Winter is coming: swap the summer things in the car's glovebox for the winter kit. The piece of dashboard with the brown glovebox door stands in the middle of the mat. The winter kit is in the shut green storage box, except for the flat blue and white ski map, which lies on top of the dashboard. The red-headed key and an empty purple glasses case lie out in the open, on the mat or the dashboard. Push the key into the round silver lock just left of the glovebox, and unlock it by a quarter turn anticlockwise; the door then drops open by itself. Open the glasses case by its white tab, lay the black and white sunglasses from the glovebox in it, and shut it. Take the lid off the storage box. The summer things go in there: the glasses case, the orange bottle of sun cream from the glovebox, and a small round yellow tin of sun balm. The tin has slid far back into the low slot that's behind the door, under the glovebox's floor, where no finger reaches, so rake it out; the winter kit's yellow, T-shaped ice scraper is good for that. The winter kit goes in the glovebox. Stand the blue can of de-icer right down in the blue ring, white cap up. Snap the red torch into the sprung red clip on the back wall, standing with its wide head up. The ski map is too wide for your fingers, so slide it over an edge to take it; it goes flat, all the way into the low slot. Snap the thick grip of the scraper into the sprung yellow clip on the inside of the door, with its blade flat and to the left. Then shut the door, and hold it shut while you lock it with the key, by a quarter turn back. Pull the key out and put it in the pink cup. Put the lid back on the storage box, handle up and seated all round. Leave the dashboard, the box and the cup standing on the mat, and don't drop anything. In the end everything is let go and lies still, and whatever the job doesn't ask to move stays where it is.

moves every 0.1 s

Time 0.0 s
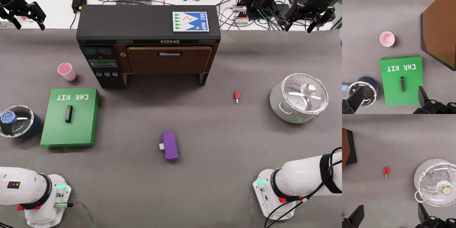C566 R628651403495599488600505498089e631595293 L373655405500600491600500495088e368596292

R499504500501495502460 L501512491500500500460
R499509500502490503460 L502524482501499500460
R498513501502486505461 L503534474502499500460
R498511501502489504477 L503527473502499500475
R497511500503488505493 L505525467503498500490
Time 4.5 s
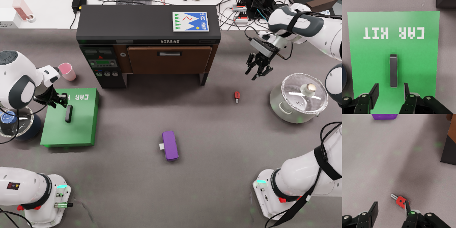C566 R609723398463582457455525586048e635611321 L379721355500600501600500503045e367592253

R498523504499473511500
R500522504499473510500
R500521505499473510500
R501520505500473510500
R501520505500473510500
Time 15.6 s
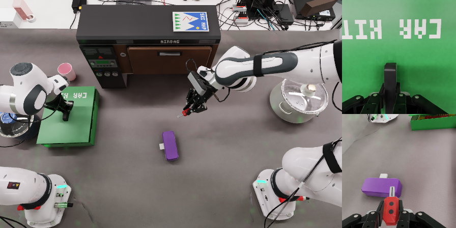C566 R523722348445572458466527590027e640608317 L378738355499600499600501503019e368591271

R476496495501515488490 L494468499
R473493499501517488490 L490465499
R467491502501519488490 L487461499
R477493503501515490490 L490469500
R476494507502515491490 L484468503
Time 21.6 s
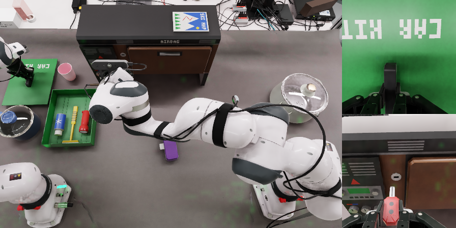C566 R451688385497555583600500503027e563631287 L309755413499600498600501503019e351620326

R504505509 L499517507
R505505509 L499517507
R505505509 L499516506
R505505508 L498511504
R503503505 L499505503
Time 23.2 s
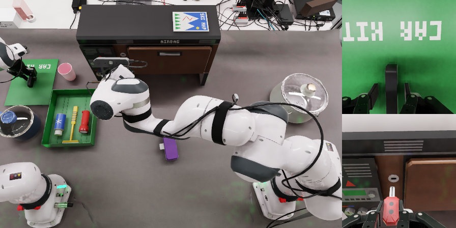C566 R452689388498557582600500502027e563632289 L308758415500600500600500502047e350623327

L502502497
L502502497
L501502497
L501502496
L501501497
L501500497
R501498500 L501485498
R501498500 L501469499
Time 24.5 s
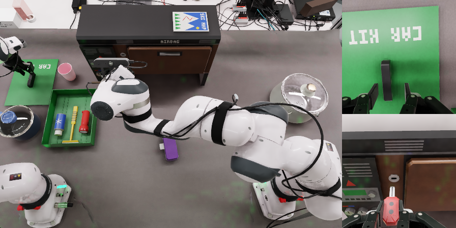C566 R452689388498556583600500503027e563632289 L312745415500600503600500497047e353615321

L528456470507515506500
L529458469507516506500
L521469474506512505500
L523469475506512504500
L525469476506513503500
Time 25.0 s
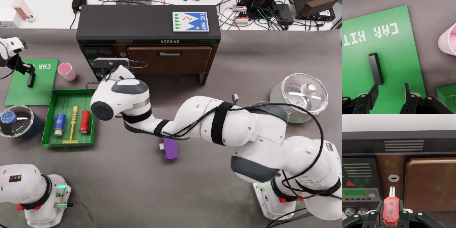C566 R452689388498556583600500502027e563632289 L322733407497599511598505480047e358603306

L529466476507515503500
L523472481506512503500
L525470480506512502500
L528470479507514501500
L533467478508516501500
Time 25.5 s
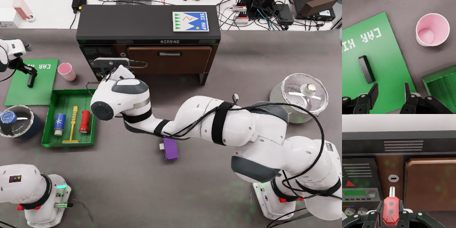C566 R452689387498556583600500502027e563632289 L332724402499599517593507465047e361597294

L526473482507511500500
L530472482507511498500
L533472482507512497500
L537470481508514496500
L541469480508515495500
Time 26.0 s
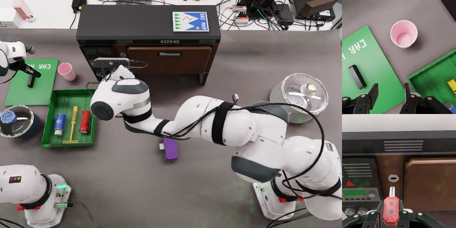C566 R452689387498556583600500502027e563632289 L343716397505597523586507450047e363593282

L543468479508516494500
L541469479507515494500
R500500502 L542469478507515492500
R501499504 L543469478507516491500
R501499505 L538472480506514492500
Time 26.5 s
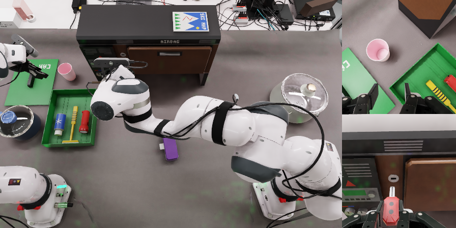C566 R452689388498556583600500502027e563632289 L359708391519594528575504434047e364591270

R501500506 L538472480507515491500
R500500507499500500490 L540472481507515490500
R500500507 L535474483506513490500
R500501507 L536473482507514489500
R499501508 L538471482507515488500
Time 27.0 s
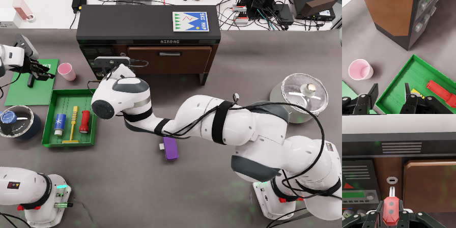C566 R453689389498556583600500502027e563632289 L371701387533590528564501423047e363591261

R498501507 L533474484507513490500
R498501508 L533473484507513489500
R497501507 L532474484507512489500
R497501507 L530474485506512489500
R496501506 L522480488505508492500
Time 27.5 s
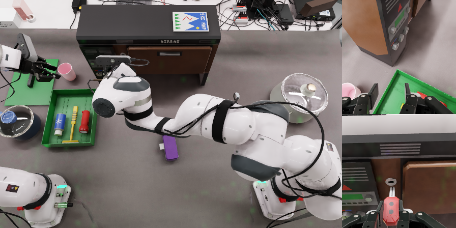C566 R453689390499556583600500502027e563632289 L384693382550583526548499412047e360592255

R496501506 L519481490504507493500
R496501506 L517482491504506493500
R496501506 L516483491504506493500
R496501506 L514483492504505494500
R495502504 L512484493504504494500
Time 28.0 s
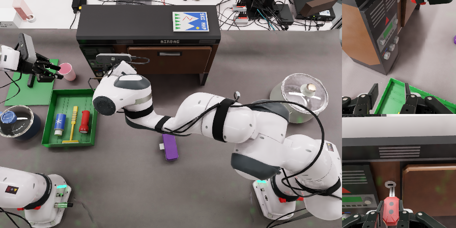C566 R453688391498556583600500502027e564632290 L388690380556579524541499409047e359592253

R495503502 L511484494504504495500
R495505501 L511485494504504495500
R495505500 L511485494503503495500
R496505501 L510486495503503495500
R497504501 L507487496503502496500
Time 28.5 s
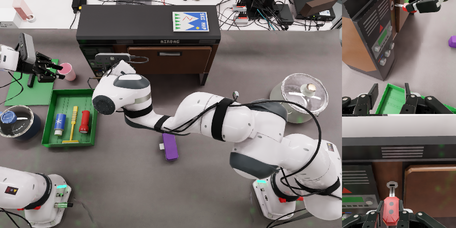C566 R452689392498556583600500503027e563633291 L392688379560577523537499407047e358593252

R499502501 L504489497502501497500
L503490497502500497500
L503490497502500497500
R502499499 L503490497502500497500
R502499499 L502491497
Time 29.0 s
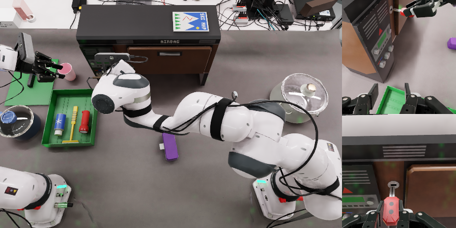C566 R452689393498557582600500503027e563634291 L393686379562575523536500407047e357593251

R502500499 L501494497
R502500499 L501498497
R502500499 L501501498
R502500499 L501502499
R502500499 L500502501
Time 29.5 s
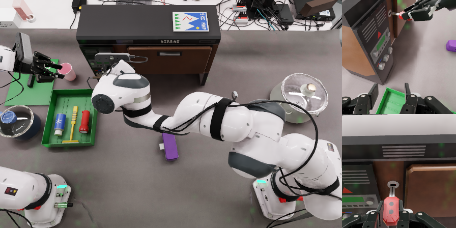C566 R452689393498557582600500503027e563634291 L393685378563574524536500407047e356593250

L499501502
L499501502
L499501502
L499501502
L499501502
L499501502
L499501502
L499501502
L499501502
L499501502
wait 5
R501500500
R501501501
R500501502
R500501502
R500501503
R500501504
R500501505
R500501507
R500501508
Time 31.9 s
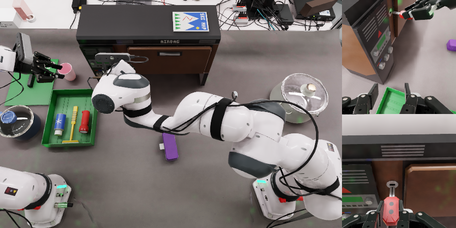C566 R452689393498557582600500502027e563634291 L393685378562574524536500407047e357593250

R499501508
R498501509
R498501510
R497501511
R496501513
